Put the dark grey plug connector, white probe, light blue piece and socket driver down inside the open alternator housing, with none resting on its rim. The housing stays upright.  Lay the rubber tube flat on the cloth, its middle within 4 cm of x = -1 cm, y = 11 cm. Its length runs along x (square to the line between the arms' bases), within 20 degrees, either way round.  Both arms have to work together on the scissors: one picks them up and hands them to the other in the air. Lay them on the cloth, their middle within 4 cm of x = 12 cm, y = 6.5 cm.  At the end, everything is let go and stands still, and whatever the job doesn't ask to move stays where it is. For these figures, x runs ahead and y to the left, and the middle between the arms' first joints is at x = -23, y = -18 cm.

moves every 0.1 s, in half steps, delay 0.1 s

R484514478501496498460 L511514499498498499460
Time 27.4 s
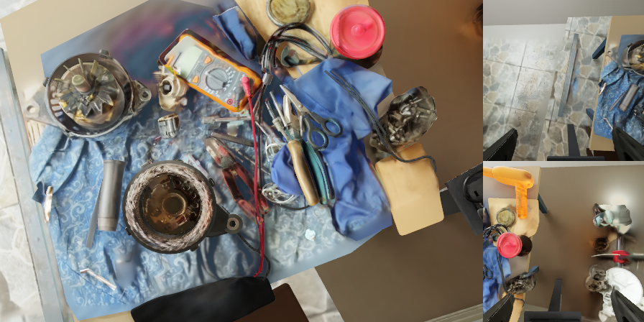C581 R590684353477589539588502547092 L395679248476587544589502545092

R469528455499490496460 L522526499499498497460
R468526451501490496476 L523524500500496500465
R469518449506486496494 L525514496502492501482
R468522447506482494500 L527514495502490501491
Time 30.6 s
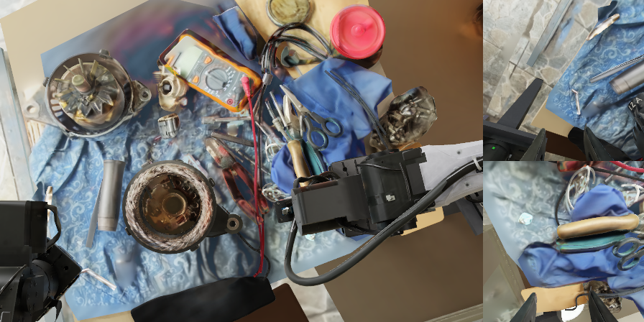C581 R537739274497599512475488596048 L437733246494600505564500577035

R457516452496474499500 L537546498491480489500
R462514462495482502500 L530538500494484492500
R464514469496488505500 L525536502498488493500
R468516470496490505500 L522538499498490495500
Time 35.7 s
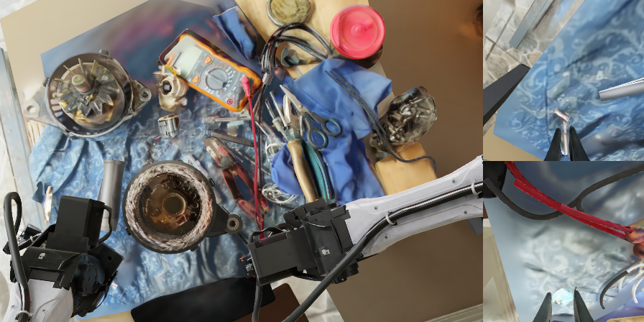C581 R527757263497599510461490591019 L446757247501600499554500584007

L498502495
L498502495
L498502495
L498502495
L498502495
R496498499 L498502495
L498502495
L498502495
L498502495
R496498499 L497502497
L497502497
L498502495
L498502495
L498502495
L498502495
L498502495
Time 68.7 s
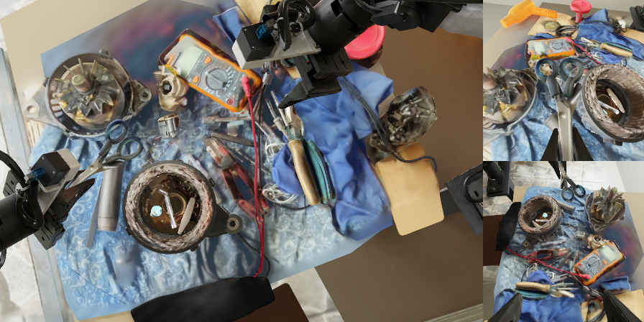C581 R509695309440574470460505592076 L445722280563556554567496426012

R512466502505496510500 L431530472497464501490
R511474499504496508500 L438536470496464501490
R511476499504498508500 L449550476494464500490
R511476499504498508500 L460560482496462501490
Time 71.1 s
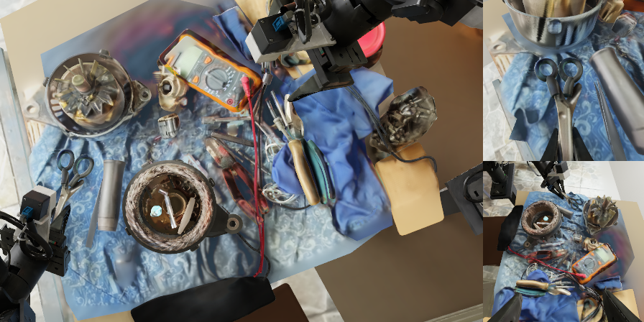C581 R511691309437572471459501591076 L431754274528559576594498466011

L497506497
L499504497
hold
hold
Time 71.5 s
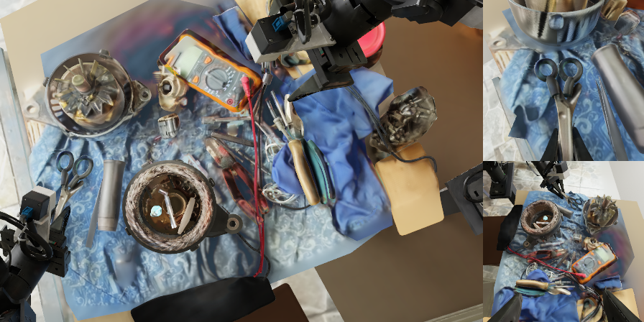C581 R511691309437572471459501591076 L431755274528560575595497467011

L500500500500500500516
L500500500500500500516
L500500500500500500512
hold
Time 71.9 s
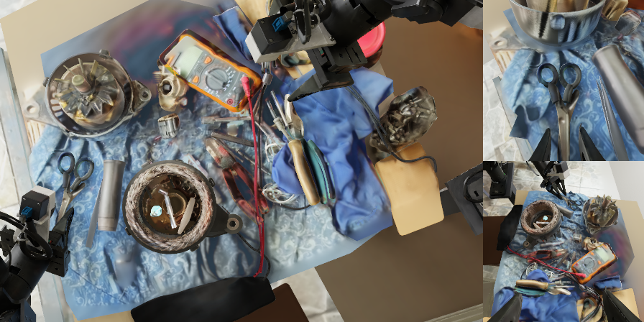C581 R511691309437572471459501591076 L431755274527560576595498468026

hold
hold
L502470501496498501500
L502438501491494501500
L504396518489486509500
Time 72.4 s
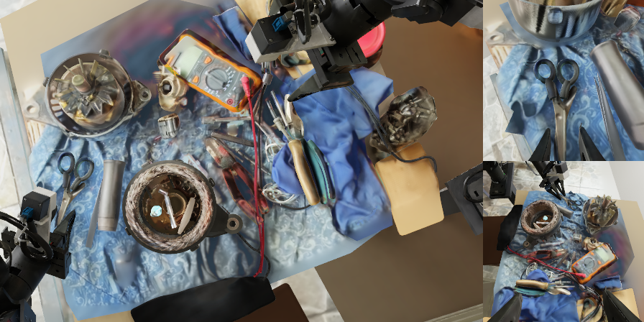C581 R511691309437572471459501591076 L433755270529565570594492468026

L502368543488478515500
L511362567489470520500
L519374574485464520500
L526404572483462519524
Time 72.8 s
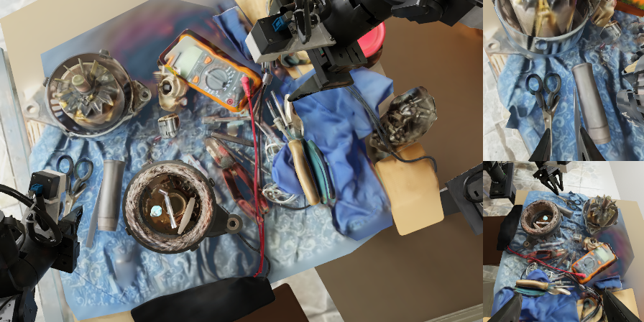C581 R511691309437572471459501591076 L440738275521577560596494474026

L526424572483460518524
L517450561487462514512
L522460560485464514500
L531462564485464514500
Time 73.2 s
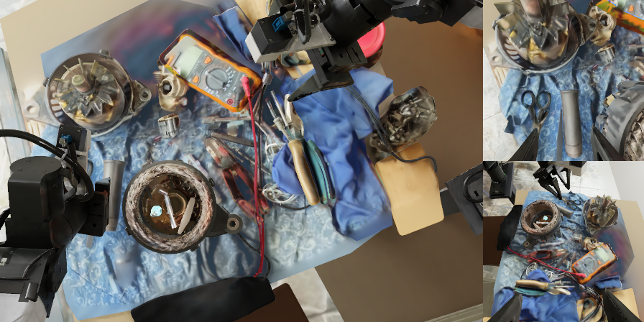C581 R511691309437572471459501591076 L447731283508586550599499487049

L533462564490470511500
L537468564490468511500
L539472564488468511500
L540476562490472509500
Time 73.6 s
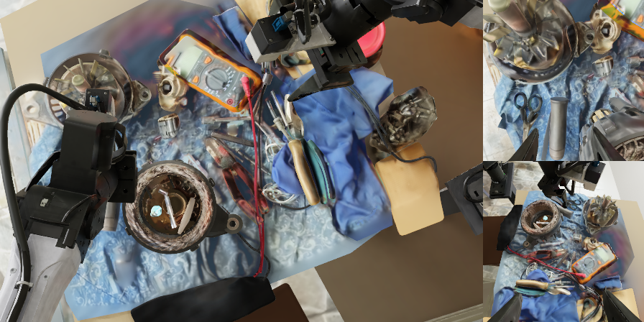C581 R511691309437572471459501591076 L456730291497593537600504498049

L542486563490472509500
L546494564488470511500
L544498562490474509500
L539518553489474509500
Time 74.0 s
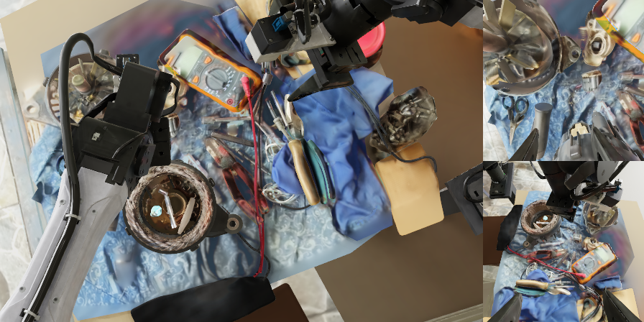C581 R511691309437572471459501591076 L465731299489596525599510508049

L532528549489474509500
L529532546490474509500
L518536534496480507500
L509530524501486504500
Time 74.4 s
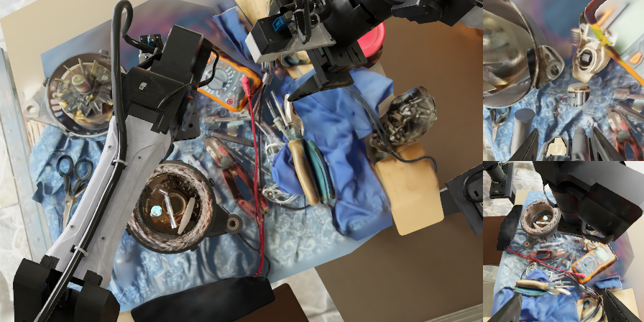C581 R511691309437572471459501591076 L471739304483598512597515518049

L500520517502490505500
L499514516505494504500
L497512514505496504500
L498512512502498505500
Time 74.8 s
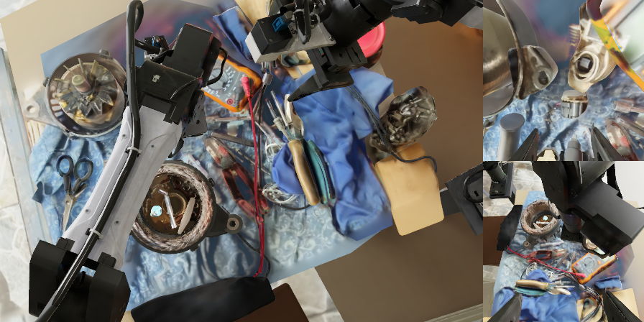C581 R511691309437572471459501591076 L471743305482598512597515521049

L496518505500498506500
L496522505498498506500
L496520505500498506500
L496518505500498506500
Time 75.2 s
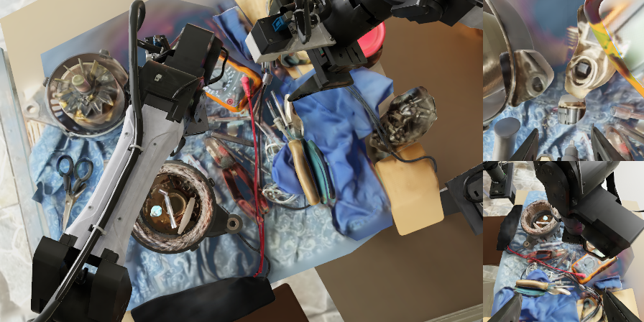C581 R511691309437572471459501591076 L472746305482598511596516522049

L496512505500498506500
L495510502
L494506504
L496502505
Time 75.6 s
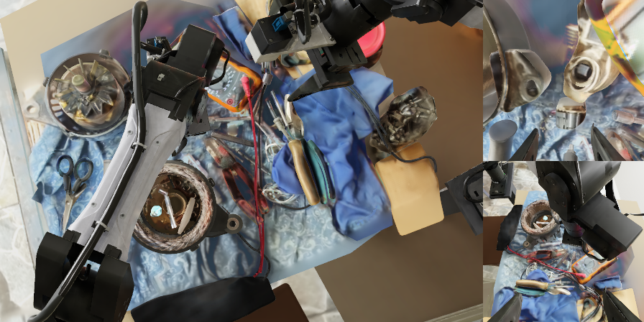C581 R511691309437572471459501591076 L472747305481598510596516522049

L496502505
L496502505
L496500505
L498496506
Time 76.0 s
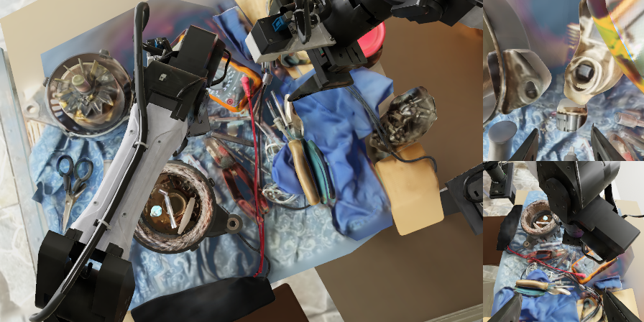C581 R511691309437572471459501591076 L471748305480597510596518522049

L500492506
L501494504
L501496503
hold
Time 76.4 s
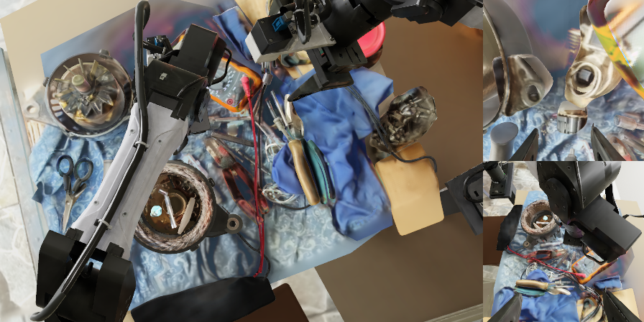C581 R511691309437572471459501591076 L471747306479597511596518523049

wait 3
L503510497501498498500
L504520495501496498500
L503520491
L500528483
L499530485
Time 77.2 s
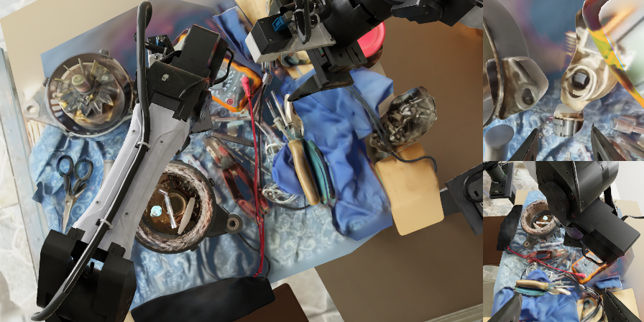C581 R511691309437572471459501591076 L472749307480597512596517524049

L499530485
L499522485
L497524484
L496526486
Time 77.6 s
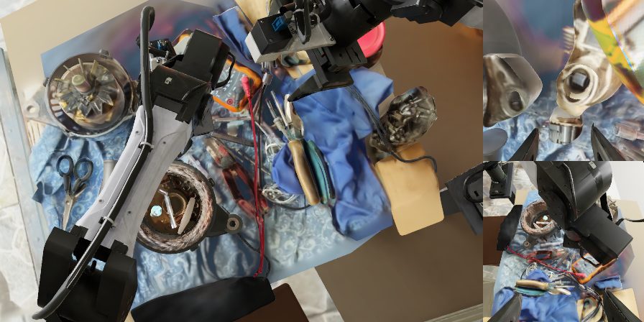C581 R511691309437572471459501591076 L472751307480597513595517524049

L496528486
L496526486
L497522484
L497520484493500502500
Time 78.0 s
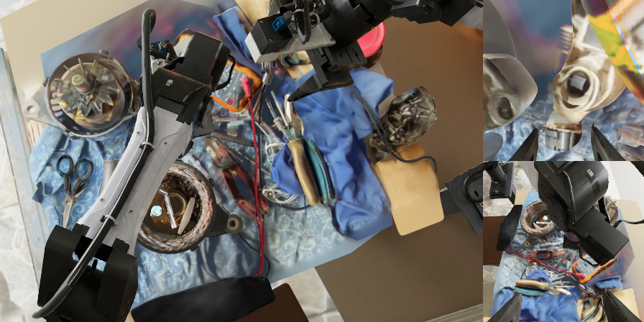C581 R511691309437572471459501591076 L472753307480597513595517525049

L496516486
L496516486
L496516488
L496514488
L496514488
L497512490
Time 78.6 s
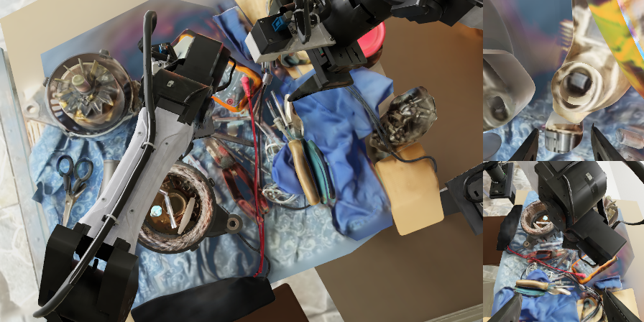C581 R511691309437572471459501591076 L472754306479597512595517524049

L498508493
L498504495
hold
hold
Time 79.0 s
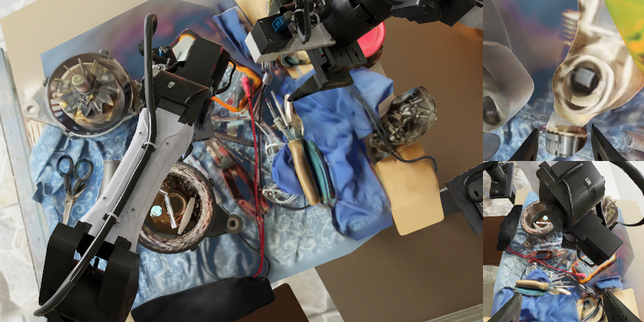C581 R511691309437572471459501591076 L472755305479597510595518524049

hold
hold
L502498501501500498476
L502498501501500498476
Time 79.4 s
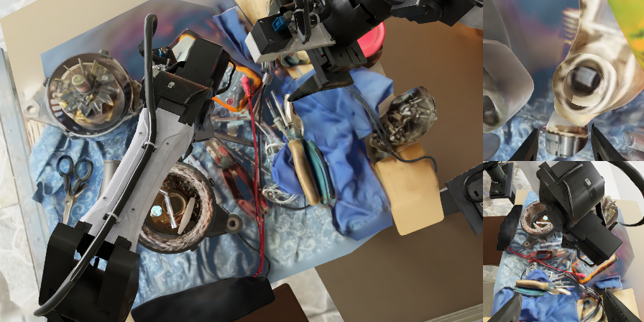C581 R511691309437572471459501591076 L472755305479597510595518524038

L500498500503500499489
L500498500501500498491
L500498500500500500491
L500498500500500500491
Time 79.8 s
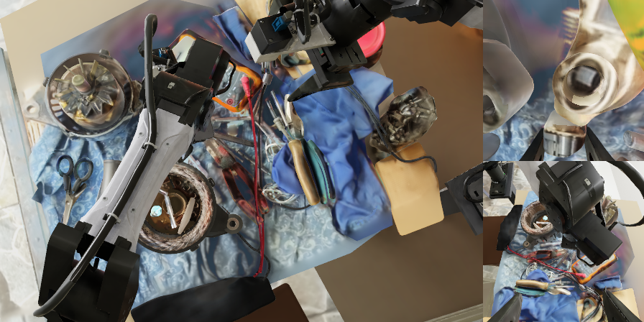C581 R511691309437572471459501591076 L472755305479597510595518524037

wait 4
L502466501501502498490
L502432501499504497490
L504392501499510491490
L509360516505518485490
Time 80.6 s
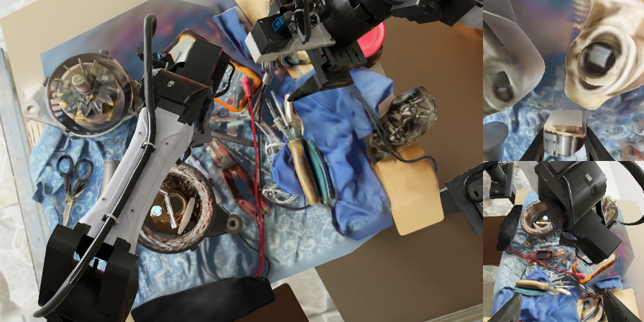C581 R511691309437572471459501591076 L471750301478597504595521522037

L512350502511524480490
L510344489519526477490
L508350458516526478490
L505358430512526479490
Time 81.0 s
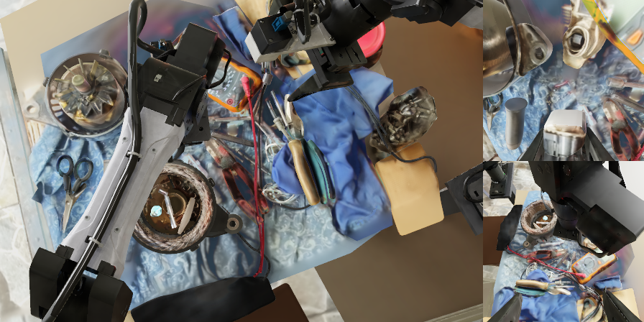C581 R511691309437572471459501591076 L473732298487599507599512513029

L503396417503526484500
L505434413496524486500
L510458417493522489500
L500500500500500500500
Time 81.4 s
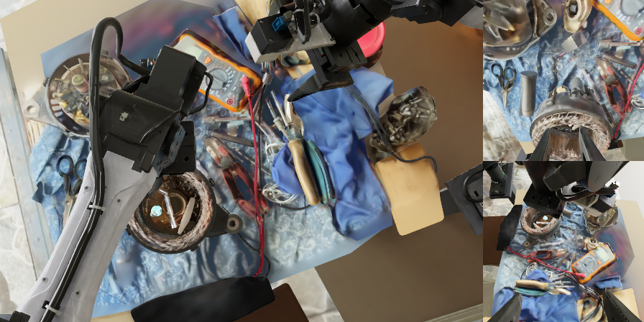C581 R511691309437572471459501591076 L472721285494600505600506504026

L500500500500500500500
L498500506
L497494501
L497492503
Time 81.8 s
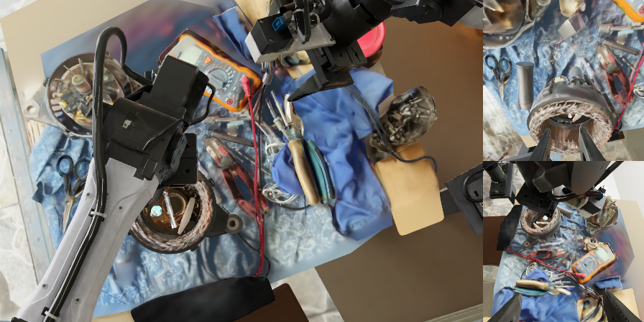C581 R511691309437572471459501591076 L473722284494600503600506503026

L497492503
L497492503
L497490520506498500528
L497490539509496499528
L498500561511482499514
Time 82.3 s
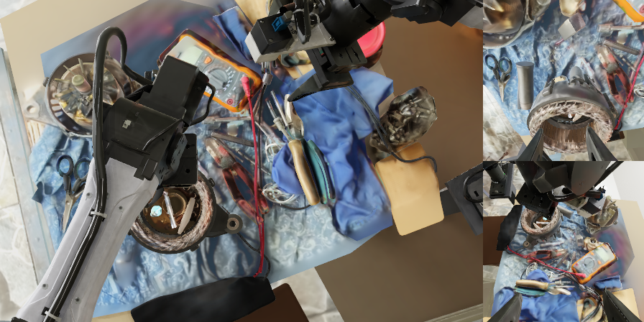C581 R511691309437572471459501591076 L473722285495600504600505503053

L496516573512466502500
L492532573511454506500
L492536573511448506500
L491536575515446505500
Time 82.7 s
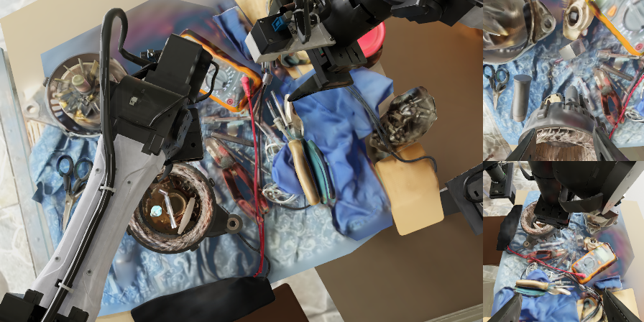C581 R511691309437572471459501591076 L474727294492600506598506520054

L489536575517444506500
L487540569519442506500
L487542563519446506500
L486528546515458505500
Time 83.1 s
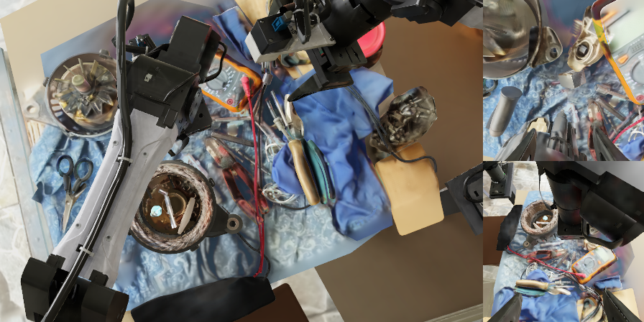C581 R511691309437572471459501591076 L474735303488599510589507545054

L488526536511470504500
L489522532512480502500
L488524528509486503500
L486530516505488504500
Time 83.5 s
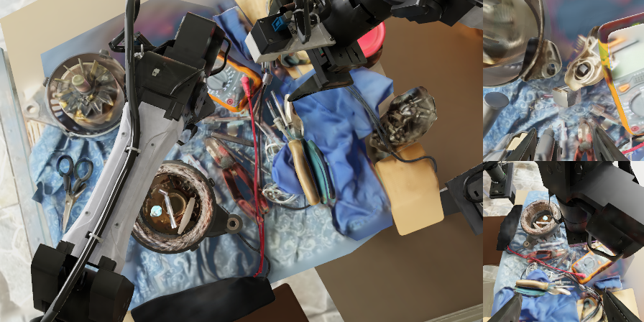C581 R511691309437572471459501591076 L475738307487598514584503554054

L484536509500490506500
L483534507498492506500
L484532509498492506500
L484532509499494504500
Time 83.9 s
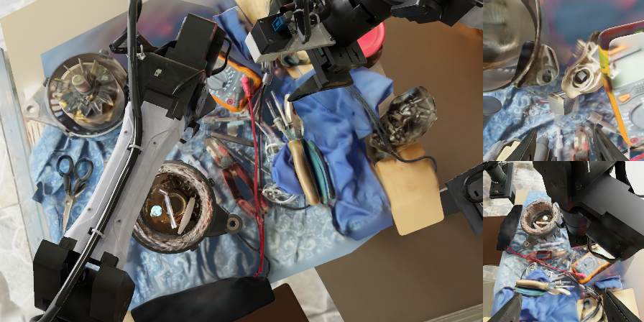C581 R511691309437572471459501591076 L475741308486598514582503557054

L484534509501494504500
L485528507501494504500
L484520503498496506500
L485514506498496506500
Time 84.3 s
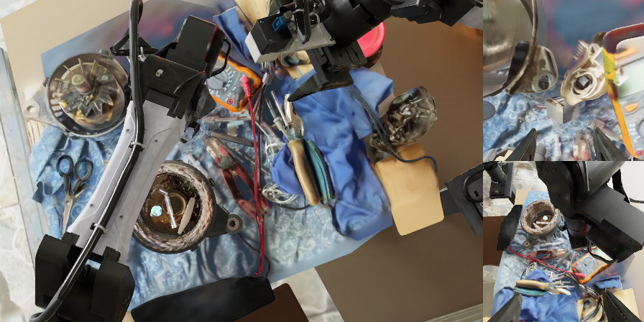C581 R511691309437572471459501591076 L474744309486598514581503558054

L485512506498496506500
L487512506
L489508509
L490502509
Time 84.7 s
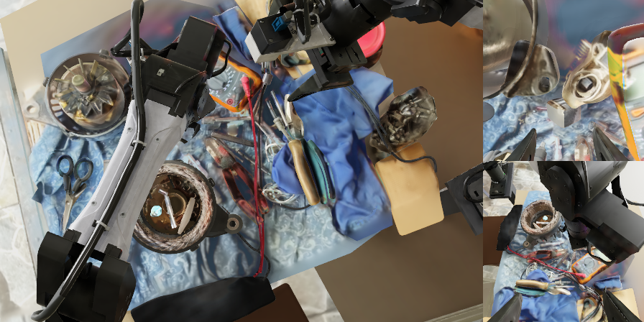C581 R511691309437572471459501591076 L474746308485598513581505559054

L493496508
L497494508
L501496504
hold
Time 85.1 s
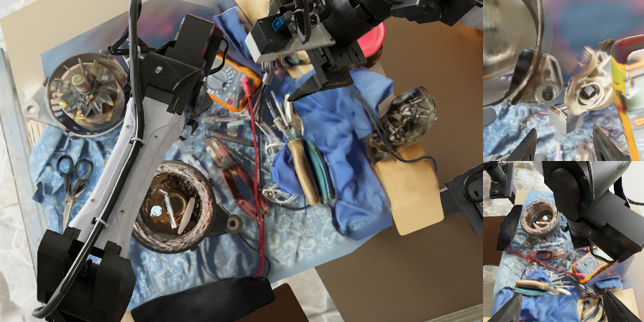C581 R511691309437572471459501591076 L473745310484598514580505559054

hold
hold
hold
hold
